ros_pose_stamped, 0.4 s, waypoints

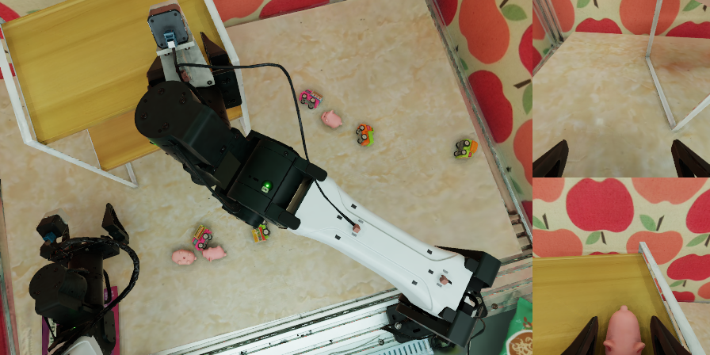R 502 31 361, 97 1 -26, 1 -100 0, 50. L 380 335 76, 91 5 -42, 5 -100 1, 94. Camera 235 -2 769, 18 -5 -98, -27 -96 0
right_pose: {position: {x: 0.5022, y: 0.0315, z: 0.3612}, orientation: {x: -0.793, y: -0.006, z: -0.610, w: 0.002}}
right_gripper: {position: 0.0501}
left_pose: {position: {x: 0.3796, y: 0.3346, z: 0.0761}, orientation: {x: -0.843, y: -0.026, z: -0.538, w: 0.011}}
left_gripper: {position: 0.0942}

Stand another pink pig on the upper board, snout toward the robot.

right_pose: {position: {x: 0.4844, y: 0.0306, z: 0.3785}, orientation: {x: -0.795, y: -0.007, z: -0.606, w: -0.002}}
right_gripper: {position: 0.0509}
left_pose: {position: {x: 0.3835, y: 0.2784, z: 0.0699}, orientation: {x: -0.853, y: 0.008, z: -0.522, w: -0.010}}
left_gripper: {position: 0.0843}
